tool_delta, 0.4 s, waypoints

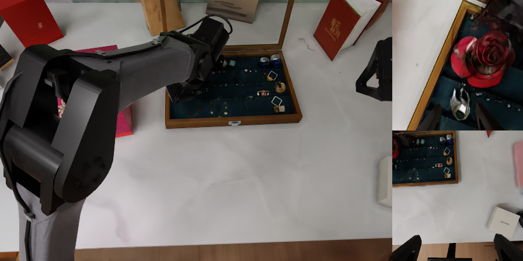R 271 254 217, 0 90 44, 100 0 0, 92. L -35 508 419, -17 86 48, 91 -6 42, 44. Camera 559, 0 87 49, 100 0 0

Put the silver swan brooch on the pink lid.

R500500500 L491501518499501499500
